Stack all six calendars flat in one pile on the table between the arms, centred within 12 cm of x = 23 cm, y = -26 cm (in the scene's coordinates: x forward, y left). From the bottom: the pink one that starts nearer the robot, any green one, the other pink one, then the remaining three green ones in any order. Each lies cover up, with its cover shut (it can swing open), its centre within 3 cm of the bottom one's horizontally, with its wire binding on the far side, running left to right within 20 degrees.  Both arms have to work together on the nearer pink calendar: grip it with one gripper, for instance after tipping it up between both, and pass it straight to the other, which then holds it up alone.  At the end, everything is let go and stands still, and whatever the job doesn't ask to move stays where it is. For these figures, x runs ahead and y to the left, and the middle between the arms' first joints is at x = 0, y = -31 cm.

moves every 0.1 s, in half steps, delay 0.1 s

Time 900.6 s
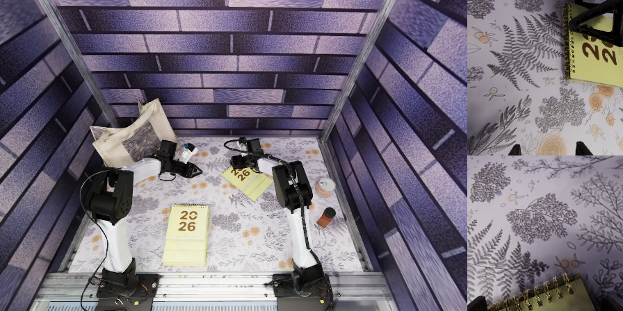C549 R514713424454572552587523544083 L466703402565568534573456447043

R604426382497468511486 L598522617501508501500
R602428380499464511491 L584524596499508501500
R592428376502458511487 L555524564497506503500
R586430371502454511491 L533522543494504503500
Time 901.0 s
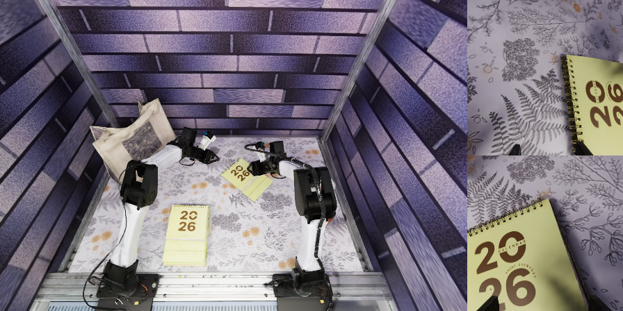C549 R534706408448573544582528550065 L484704422569565531568457441043

R582434367501454513488 L510522518494500503500
R580440362499454514492 L501520510
R566448370499456514491 L497518506
R550454379498458513494 L498516510
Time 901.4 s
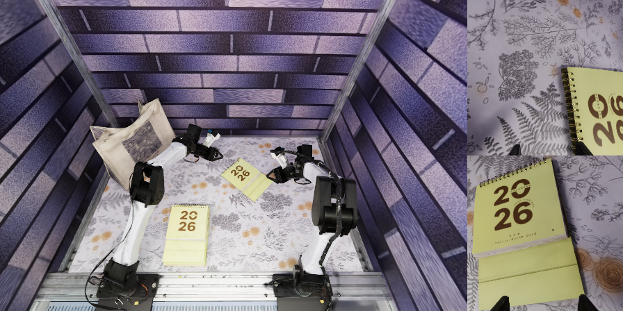C549 R553699393440572536573530562050 L487705424569566528567455441043

R522460402498466513495 L497514511
R505458425501472513500 L498514513
R490456453505478512500 L498514513
R486454472507486510500 L498510513
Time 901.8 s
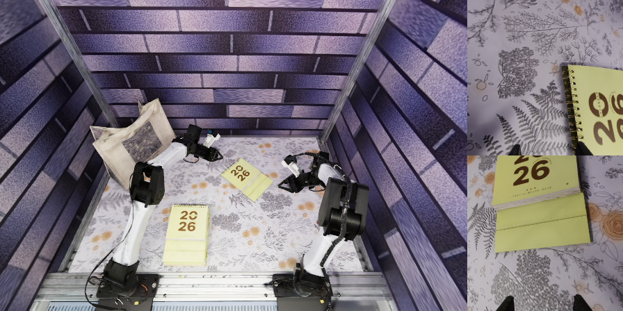C549 R560699381434571525564534569045 L486706424569567527567455441043

R485456484507492510500 L499502511
R488456489505494509500 L499492511
R489456491505496509500 L499490511
R490458492505496509500 L498492507
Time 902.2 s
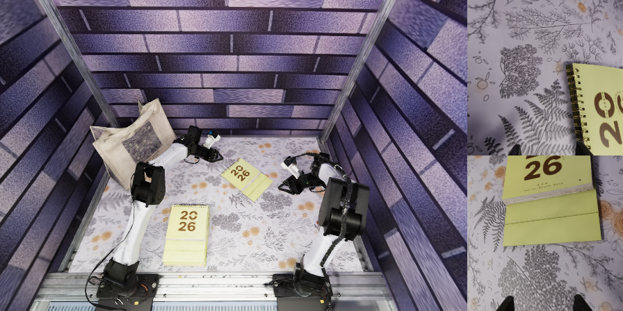C549 R560698379433571522560535572045 L487707425569567527567455441043

R490466492505498509500 L498498504
R493478495503500506500
R496490496
R499500499
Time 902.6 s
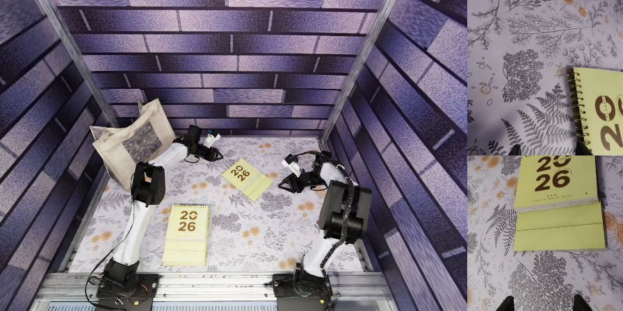C549 R559693378430568523558535573045 L487707426569567529568456441043

hold
hold
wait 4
L504502486499498501500
L510504475
